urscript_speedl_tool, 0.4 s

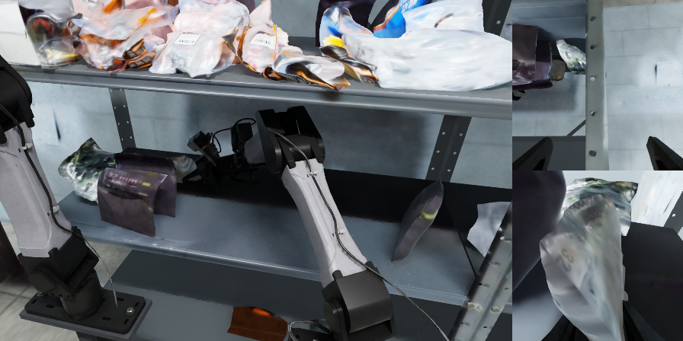R -187 494 819, -96 27 6, 4 -10 99, 41. L -547 301 575, 18 58 80, -97 -3 24, 92. Camera 531, 0 51 86, 100 0 0

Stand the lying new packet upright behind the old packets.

speedl(in_tool([0.002, 0.000, 0.001, 0.00, 0.00, 0.00]), a=5) # right
rq_move(255) # right
speedl(in_tool([0.000, 0.000, 0.000, 0.00, 0.00, 0.00]), a=5) # left
rq_move(0) # left
